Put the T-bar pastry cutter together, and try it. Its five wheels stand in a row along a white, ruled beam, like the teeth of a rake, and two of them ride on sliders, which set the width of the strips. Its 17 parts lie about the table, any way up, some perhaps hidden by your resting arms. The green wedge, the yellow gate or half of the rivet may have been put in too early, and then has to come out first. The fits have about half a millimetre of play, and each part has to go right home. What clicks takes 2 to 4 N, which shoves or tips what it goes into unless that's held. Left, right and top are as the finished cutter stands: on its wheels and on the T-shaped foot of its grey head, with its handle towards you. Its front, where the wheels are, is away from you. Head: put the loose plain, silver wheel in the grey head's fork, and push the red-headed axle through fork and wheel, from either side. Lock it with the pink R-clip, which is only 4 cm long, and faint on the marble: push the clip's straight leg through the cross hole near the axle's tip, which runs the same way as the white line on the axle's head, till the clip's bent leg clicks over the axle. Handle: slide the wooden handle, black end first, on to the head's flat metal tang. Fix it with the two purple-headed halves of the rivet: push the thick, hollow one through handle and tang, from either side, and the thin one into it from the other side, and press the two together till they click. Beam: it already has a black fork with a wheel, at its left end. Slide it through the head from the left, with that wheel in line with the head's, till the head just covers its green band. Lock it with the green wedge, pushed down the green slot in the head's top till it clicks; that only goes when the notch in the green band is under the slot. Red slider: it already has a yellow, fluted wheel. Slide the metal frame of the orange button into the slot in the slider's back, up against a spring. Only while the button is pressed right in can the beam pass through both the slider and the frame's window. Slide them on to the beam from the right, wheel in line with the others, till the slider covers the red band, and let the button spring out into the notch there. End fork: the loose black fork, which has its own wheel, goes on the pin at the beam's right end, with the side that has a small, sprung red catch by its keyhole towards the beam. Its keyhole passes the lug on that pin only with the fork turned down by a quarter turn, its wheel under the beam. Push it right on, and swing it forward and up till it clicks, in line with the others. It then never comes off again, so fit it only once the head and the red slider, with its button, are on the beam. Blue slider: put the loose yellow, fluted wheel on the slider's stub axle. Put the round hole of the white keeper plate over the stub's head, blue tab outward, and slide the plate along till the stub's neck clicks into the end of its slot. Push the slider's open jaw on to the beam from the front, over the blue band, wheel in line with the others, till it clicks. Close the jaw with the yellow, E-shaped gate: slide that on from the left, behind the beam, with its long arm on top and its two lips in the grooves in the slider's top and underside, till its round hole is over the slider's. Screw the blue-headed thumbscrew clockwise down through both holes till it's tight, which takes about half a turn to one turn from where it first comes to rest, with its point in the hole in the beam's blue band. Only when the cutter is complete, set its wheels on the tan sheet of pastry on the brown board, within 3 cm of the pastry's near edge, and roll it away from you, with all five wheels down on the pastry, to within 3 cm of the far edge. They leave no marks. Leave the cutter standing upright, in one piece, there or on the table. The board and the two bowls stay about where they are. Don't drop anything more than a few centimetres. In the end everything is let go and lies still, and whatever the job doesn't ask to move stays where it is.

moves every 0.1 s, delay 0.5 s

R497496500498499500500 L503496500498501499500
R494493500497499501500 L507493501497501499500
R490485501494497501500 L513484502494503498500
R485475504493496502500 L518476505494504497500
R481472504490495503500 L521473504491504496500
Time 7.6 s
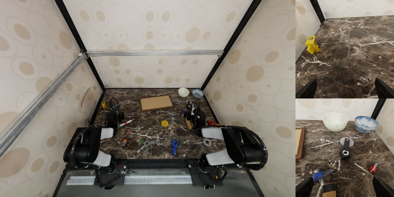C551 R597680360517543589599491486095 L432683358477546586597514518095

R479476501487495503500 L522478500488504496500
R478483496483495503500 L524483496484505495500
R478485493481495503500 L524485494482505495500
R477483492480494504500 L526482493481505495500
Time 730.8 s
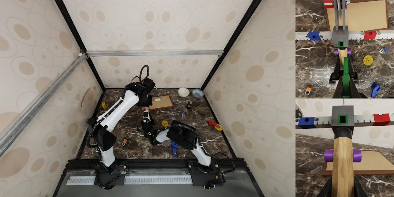C551 R501677354497507600599486504028 L499644350511594533599488501010

L497511510502497505491
L497510510502497504491
L497510511502497505491
L496510511502496504491
L497510511502496504491
L497510510502496504491
L497510510502497505491
L495511512503497503491
L492511514503497501491
L492512514503497501491
L490508515504497499491
L491504515506498497491
L493502514506499497491
L495499512506499498491
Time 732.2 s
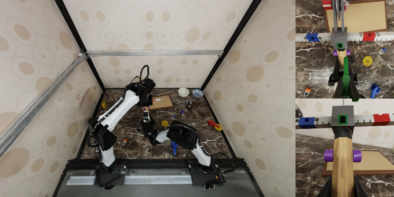C551 R501677354497507600599486504028 L499645351511594534599487501010

L498498511505499499491
L498500509504498500491
L496501508503498501491
L496501508504498501491
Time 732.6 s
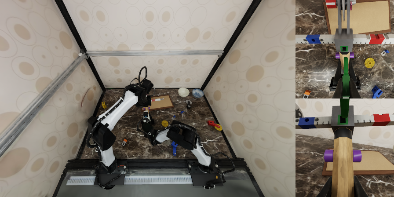C551 R501677354497507600599486504028 L496648352513593533599485502010

L495501509504497502491
L495501509504497502491
L495501508503497502491
L495501508503497502491
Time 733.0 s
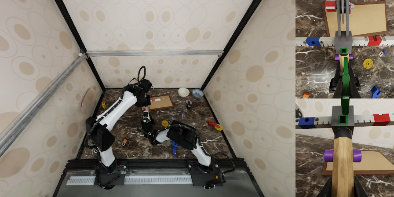C551 R501677354497507600599486504028 L497647353515593534599483501010

L495501508504497502491
L495501508503497502491
L495501508503497502491
L495501508503497502491
L495502509503498502491
L495503510503498501491
L495503510503498501491
L496503509503498501491
L497504507503499502491
L497504506502499502491
L497504506502499502491
L497504506502499502491
L497504506502499502491
L497504506502498502491
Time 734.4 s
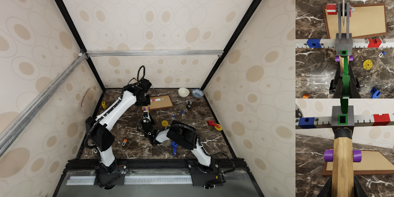C551 R501677354497507600599486504028 L497647354516592536598482501010

L497504505502498502491
L497504506502498502491
L497504505502498502491
L497504506502498502491
L497504506502498502491
L497504506502498502491
L497504505502498502491
L497504506502498502491
L496504505502498502491
L496503505502498502491
L496503505502498502491
L496502505502498502491
L496502505502498502491
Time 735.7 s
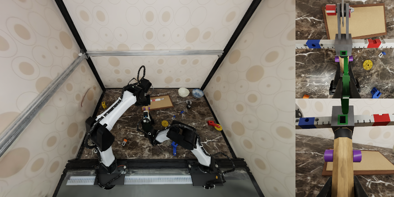C551 R501677354497507600599486504028 L497647354516592536598483501010

L496503504501499501491
L496503504500499501491
L496503504
L497503504
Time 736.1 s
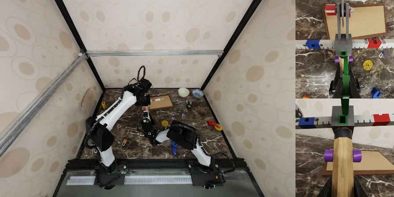C551 R501677354497507600599486504028 L497647354516592536598482501010

L498503503
L498503503
L498503503
L498503503
L498503503
L498503503
L499503502
L499503502
L500503502
L500503502
L500503502
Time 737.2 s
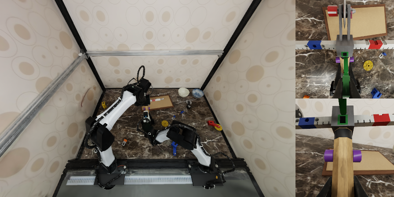C551 R501677354497507600599486504028 L496647355516592536598483501010

L500503502
L500503502
L500503502
L500503502
L500502501
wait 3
L499502502
L500504504499500501491
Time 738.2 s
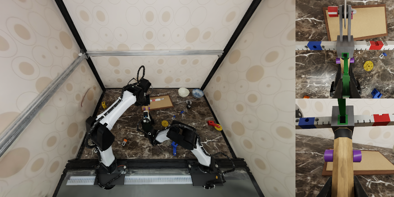C551 R501677354497507600599486504028 L496648355515592536599483502010

L500505504
L500504503
L500498502
L499496501
L500496500
L500496500
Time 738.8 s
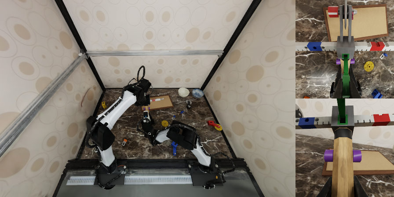C551 R501677354497507600599486504028 L496650356514593535599484502010

L499496500
L500496500
L500496501
L499496500
L499496501
L500496500
L500496500
L500496500
L500499503
L500501505499500499491
L500501505
L500503506
L500504505
L500504504
L500505506
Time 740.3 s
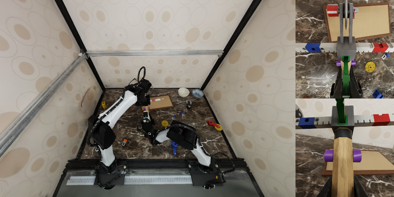C551 R501677354497507600599486504028 L496650356514593535599484502010

L500507507
L500506507
L500505505
L499503502
